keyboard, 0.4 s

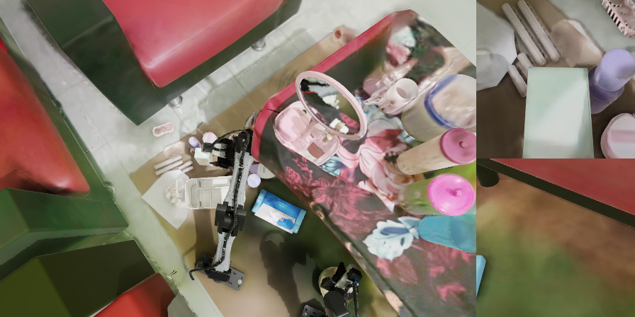R 353 997 -148, 35 53 77, 91 -1 -41, 0. L -97 1054 260, -74 66 10, 9 -6 99, 71. Camera 1222, 0 97 22, 100 0 0

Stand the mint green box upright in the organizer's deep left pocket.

R> r1 w1 L> a22 f13 w2 k2
